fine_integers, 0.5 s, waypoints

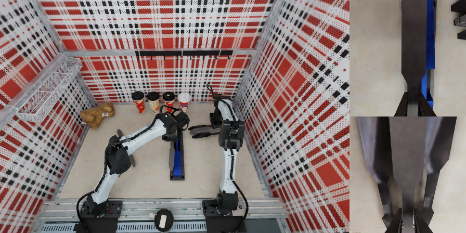R 471 -335 55, -2 2 -100, -100 -10 2, 16. L 336 -55 128, 29 -3 -96, -5 -100 1, 14. Camera -131 -67 883, 64 0 -76, -1 -100 -1
47131,-33489,5493,-23235,21119,501,1625,33596,-5512,12806,30839,-808,4644,1376

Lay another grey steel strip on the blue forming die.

47036,-33488,5583,-23300,21043,584,3378,33605,-7874,8212,31398,-221,4465,0
